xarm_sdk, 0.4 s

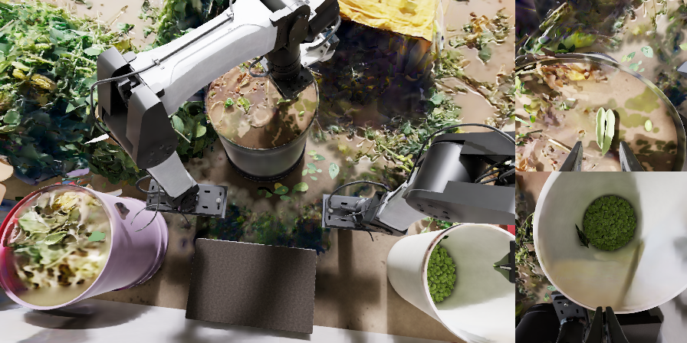R -93 -438 347, 0 0 -100, -100 6 0, 5. L 246 -11 356, 8 -11 -99, -79 -61 0, 36. Camera -83 -1 923, 23 7 -97, 9 -99 -5
right.set_servo_cartesian([-93.4, -437.8, 347.0, 179.7, 0.1, -93.4])
right.set_gripper_position(44)
left.set_servo_cartesian([245.6, -11.1, 356.5, -179.9, -7.7, -52.2])
left.set_gripper_position(321)

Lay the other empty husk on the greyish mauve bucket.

right.set_servo_cartesian([-108.1, -432.1, 335.5, 180.1, 0.6, -92.6])
right.set_gripper_position(31)
left.set_gripper_position(324)
